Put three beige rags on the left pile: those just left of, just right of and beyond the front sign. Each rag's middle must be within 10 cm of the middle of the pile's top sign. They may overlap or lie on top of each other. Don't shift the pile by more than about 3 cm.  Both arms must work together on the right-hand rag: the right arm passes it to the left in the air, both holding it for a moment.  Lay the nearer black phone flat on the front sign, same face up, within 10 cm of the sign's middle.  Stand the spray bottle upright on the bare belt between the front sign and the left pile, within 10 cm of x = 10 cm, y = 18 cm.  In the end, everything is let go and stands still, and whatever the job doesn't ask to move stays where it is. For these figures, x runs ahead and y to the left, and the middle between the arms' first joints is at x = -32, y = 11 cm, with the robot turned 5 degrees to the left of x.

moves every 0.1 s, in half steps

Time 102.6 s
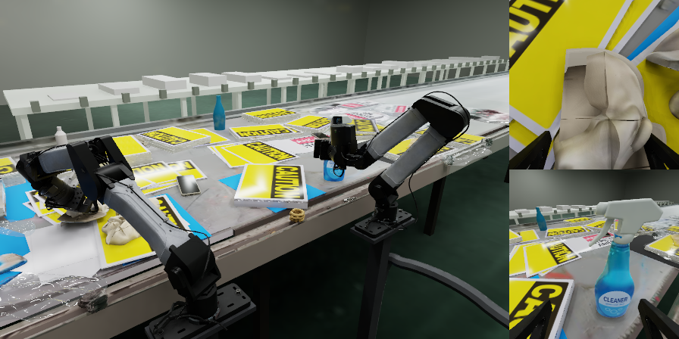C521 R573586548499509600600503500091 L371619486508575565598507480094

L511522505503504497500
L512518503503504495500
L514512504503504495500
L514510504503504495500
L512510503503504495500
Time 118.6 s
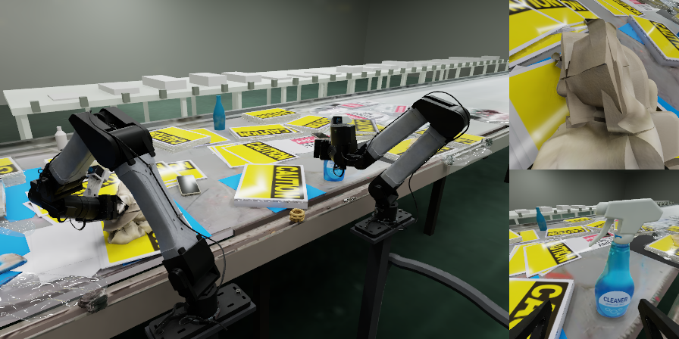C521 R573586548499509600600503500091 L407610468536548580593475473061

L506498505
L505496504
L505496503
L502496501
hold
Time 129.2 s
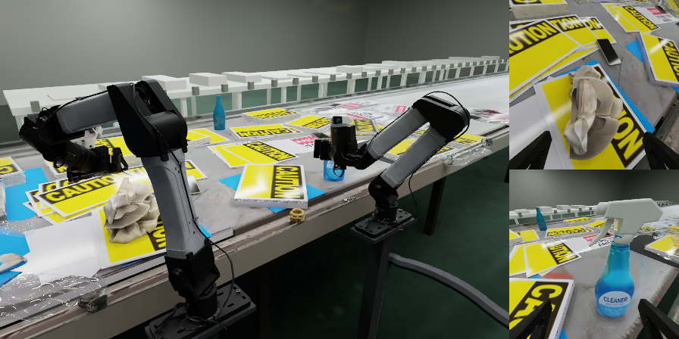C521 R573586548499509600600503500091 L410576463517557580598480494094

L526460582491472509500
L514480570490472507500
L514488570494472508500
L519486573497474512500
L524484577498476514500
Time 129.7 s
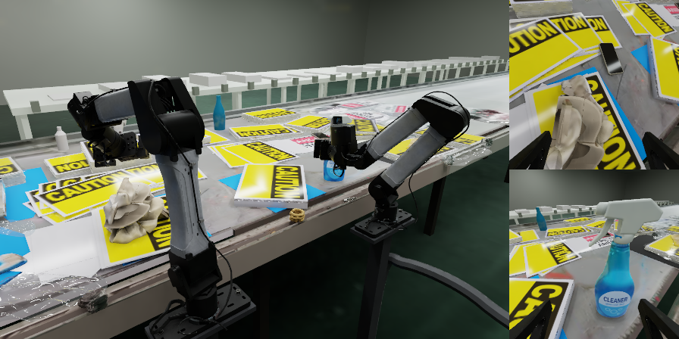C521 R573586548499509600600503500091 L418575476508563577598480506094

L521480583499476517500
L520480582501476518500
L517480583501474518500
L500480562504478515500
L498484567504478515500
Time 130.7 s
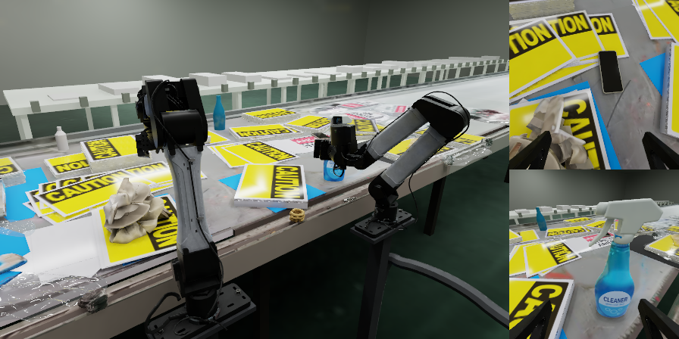C521 R573586548499509600600503500091 L433579503490571570597492522094

L500516586507482514500
L498520585508482512500
L496524584509484513500
L496530584509486513500
L496534584510488511500
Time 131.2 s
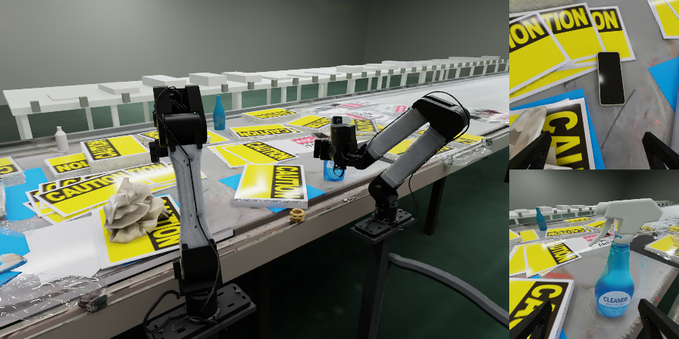C521 R573586548499509600600503500091 L437589516484573567596496528094

L497534582512488512500
L497536582513490510500
L500532577513490510500
L497524573513492510500
L497510560513492510500
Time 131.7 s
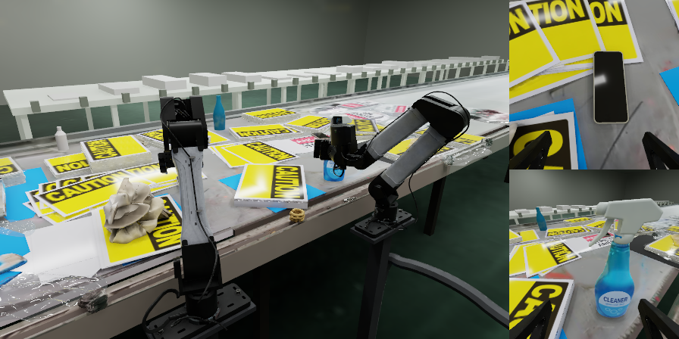C521 R573586548499509600600503500091 L439603528480574565595498531094

L496504551514494509500
L497502545514494509500
L498502543514496509500
L499504541512496508500
L499502539512496508500
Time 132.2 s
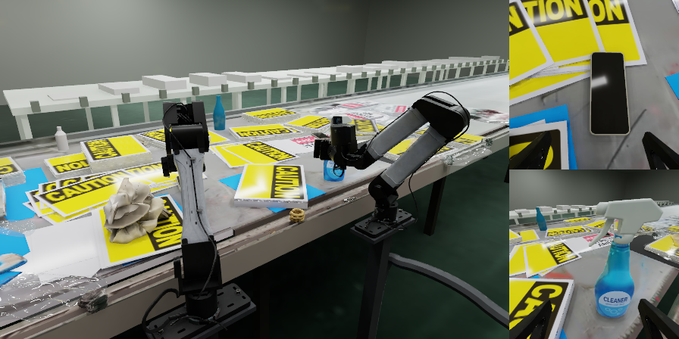C521 R573586548499509600600503500091 L439607532478573565595499533094

L498498537513496506500
L499496535513496506500
L499496535512498508500
L499496535510498507500
L500492533510498507500
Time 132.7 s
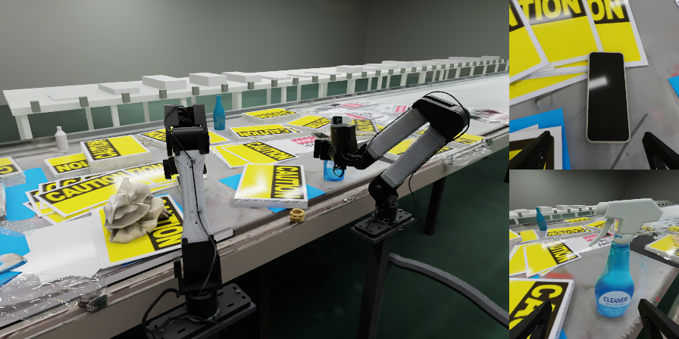C521 R573586548499509600600503500091 L440610534478572565594499533094

L498488528510498507500
L498486523510498507500
L498486523510498507500
L498486523510498507500
L498486523510498507500
L498486523510498507500
L498486523510498507500
L498488519509498504500
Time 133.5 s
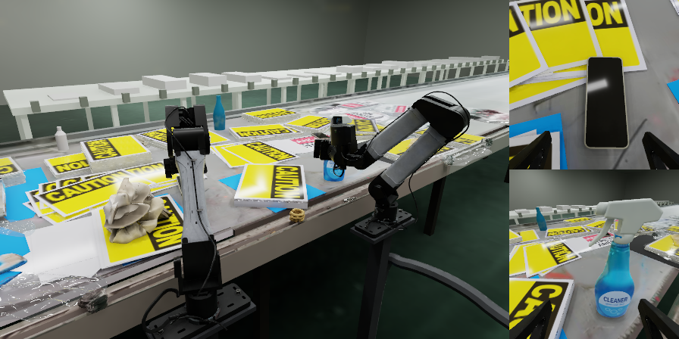C521 R573586548499509600600503500091 L440610536477570567594500533094

L498492514507498503500
L497496507
L497498503
hold
hold
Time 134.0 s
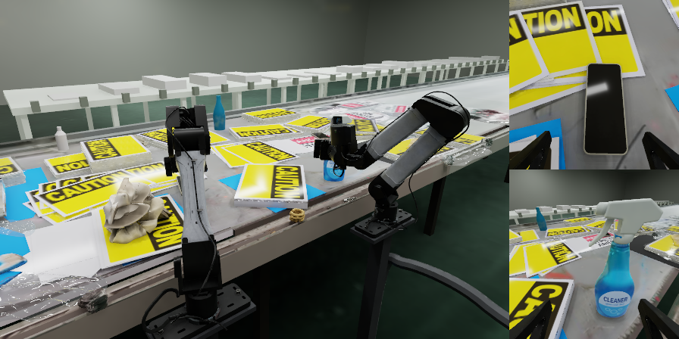C521 R573586548499509600600503500091 L440609538475568569594500534094

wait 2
L499524522498502499500
L499546541498506499500
L499548539498506499500
L503556532496508498500
L504550530498508499500
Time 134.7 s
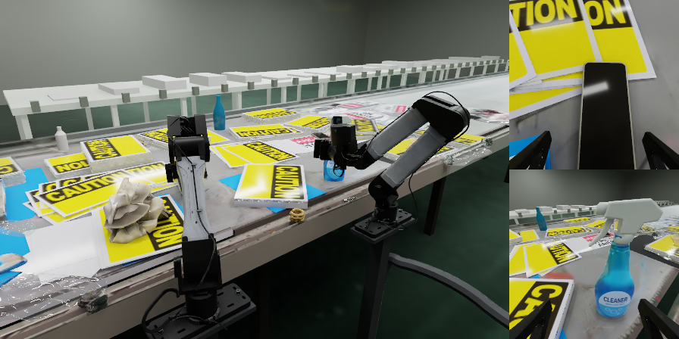C521 R573586548499509600600503500091 L438618543476569568594500534094

L504544539502508501500
L504548535502508501500
L506552525500508500500
L508546517500508500500
L505532513502506501500
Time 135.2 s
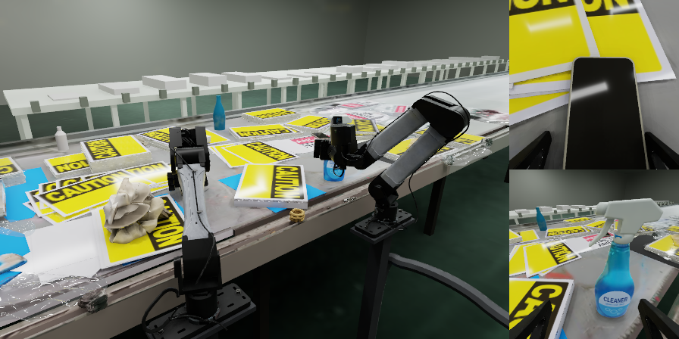C521 R573586548499509600600503500091 L438627548476569568594500533094

L507518510502506501500
L507518503498506499500
L507518499496506500460
L508518497494506499460
L509520495494506499460
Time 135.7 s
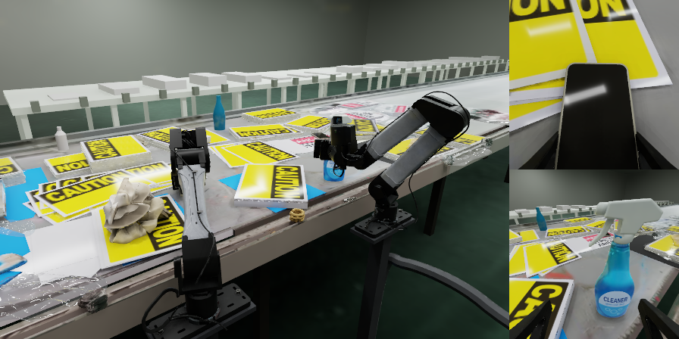C521 R573586548499509600600503500091 L438627550476567571595500532071

L507520494494504499460
L507520494494504499460
L507520494494506499460
L507496494494506499490
L507472494494506499490
L507472494494504499490
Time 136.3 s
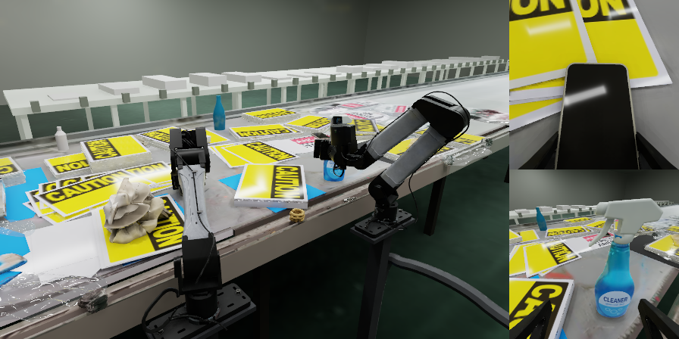C521 R573586548499509600600503500091 L438627550477568570595500532071

L507474494496504500490
L506476496
L505476498
L505476498
L505476498
L505476498
L505476498
L505476498
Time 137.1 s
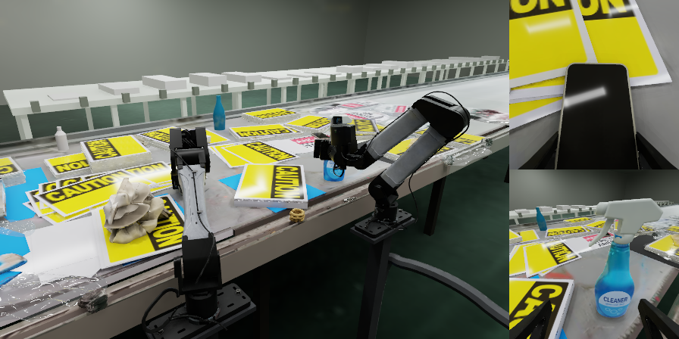C521 R573586548499509600600503500091 L438627550477569569595500532071

L505478498
L503478497
L503478499
L504480502
L503480503
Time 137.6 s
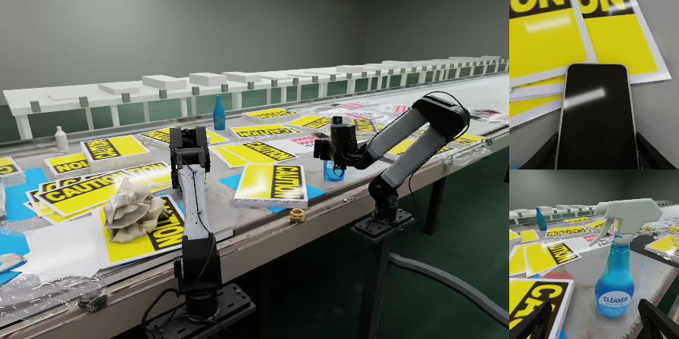C521 R573586548499509600600503500091 L438626549477570568595501531071

L503480503
L503480503
L503480503
L503480503
L503480503
L503480503
L502482505
L499482506
L498484508
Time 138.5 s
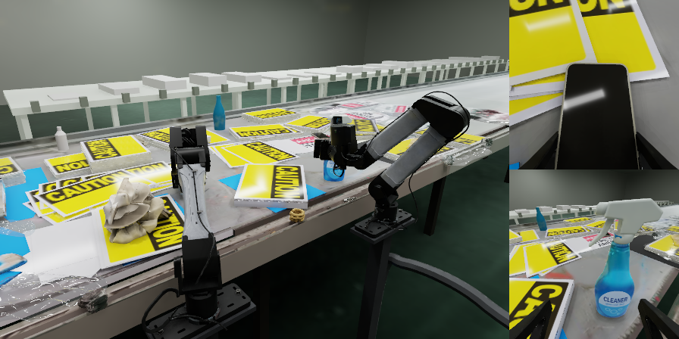C521 R573586548499509600600503500091 L439626548478571567595501531071

L498484508
L498484508506500501490
L503450503506502501490
L506416496506502501490
L515380491506504501490
L522354490510506502490
L541358492510510502490
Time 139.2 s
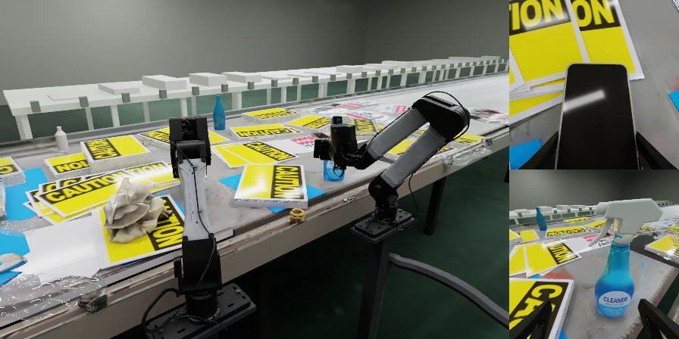C521 R573586548499509600600503500091 L442612545480572567596501528071

L555374495508512502490
L572410498506514501490
L581440502504514500490
L572460502504512502490
L573474505504512502490
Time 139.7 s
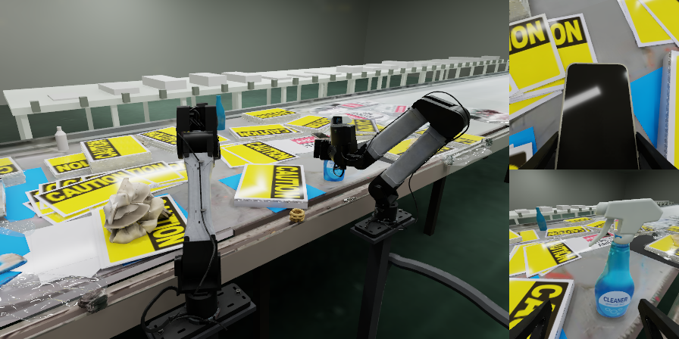C521 R573586548499509600600503500091 L456598544486571569598500519071

L572478507504512500490
L575478508506512501490
L554480507506508501490
L556478508506506501490
L558480509506506501490
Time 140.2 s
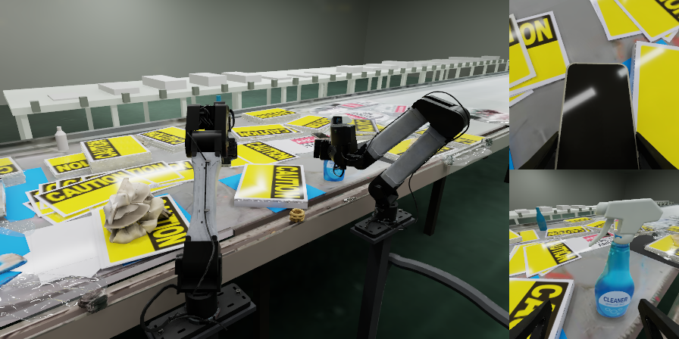C521 R573586548499509600600503500091 L474598544494573568600500508071

L568478509507508499490
L554476512509506500490
L559472516511506501490
L560470519511506501490
L568468520512506499490
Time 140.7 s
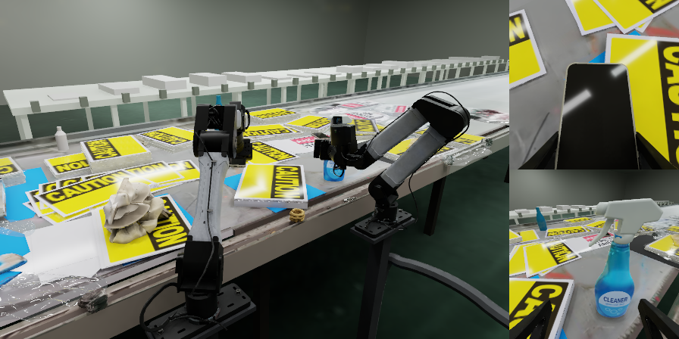C521 R573586548499509600600503500091 L487598543500575567600500500071

L554472522512504499490
L557486520509504500490
L560498519505502498490
L568506520504504500490
L552514522
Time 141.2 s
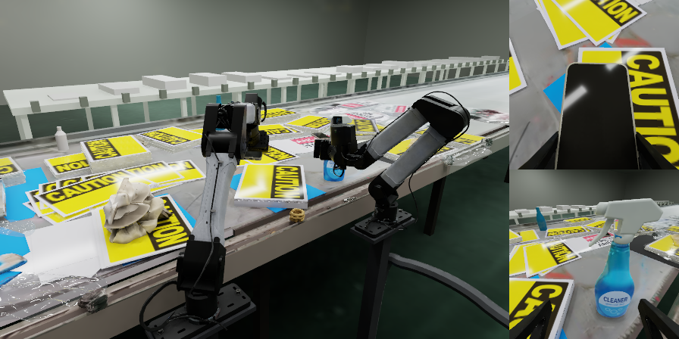C521 R573586548499509600600503500091 L504590544507571570599500490071

L557538520500502500490
L555556519496502498490
L544556520
L542566519498500499490
L541572521500500500490
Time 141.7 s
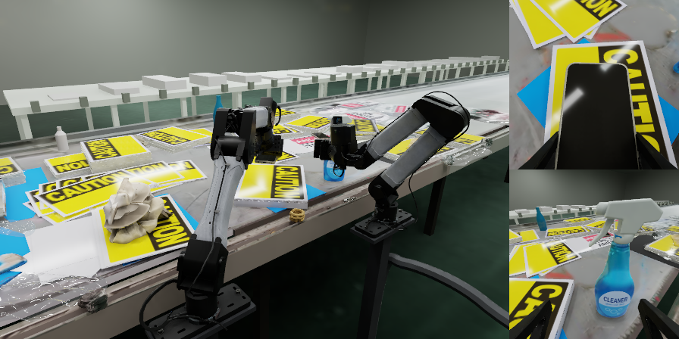C521 R573586548499509600600503500091 L516595543511573567599500483071

L527586523
L512596526504496500490
L499588526505494498490
L492580527505492498490
L492566532510492498490
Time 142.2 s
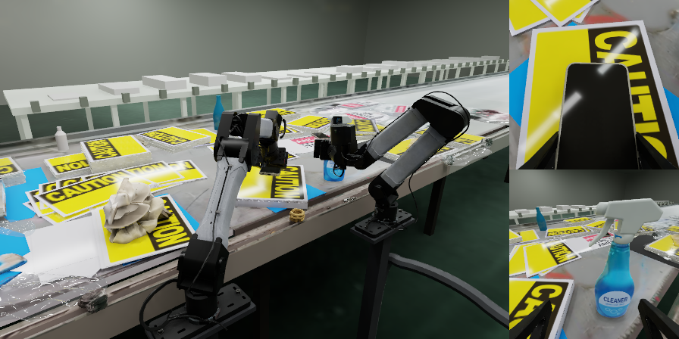C521 R573586548499509600600503500091 L520605542512575565598500481071

L492560532510492498490
L491562529508492497490
L490560526507492499490
L489558524505492498490
L490558522505492498490
